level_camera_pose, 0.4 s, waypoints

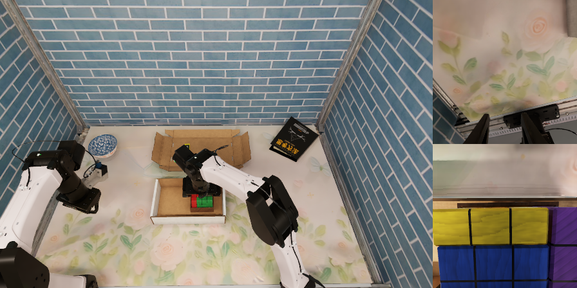R -47 819 450, 0 98 18, 100 0 3, 81. L -385 725 344, 0 100 1, 95 0 -32, 36. Camera 895, 0 77 64, 100 0 0
R488705362500598518600500503081 L404681336500600501595500468036

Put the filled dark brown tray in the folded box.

R488709363500598519600499503070
